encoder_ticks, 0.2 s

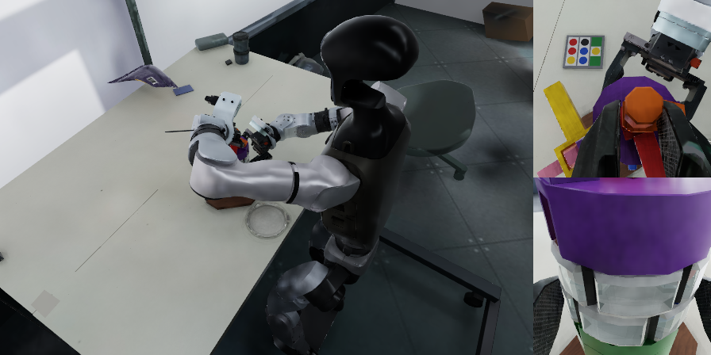R joints -32 -34 40 20 38 -15 42, 297 5 130, 31 94 -10, 95 -31 2, 71. L joints -113 64 -106 -9 -87 21 -28, 297 9 223, 17 -68 -71, -98 -21 -3, 19. Camera -109 506 825, 34 -54 -77, -84 -53 0
1687,1660,2507,2271,2475,1877,2522,71,760,2772,842,1951,1062,2285,1726,19

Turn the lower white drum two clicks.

1630,1685,2505,2382,2494,1843,2649,61,760,2772,842,1951,1062,2286,1726,7
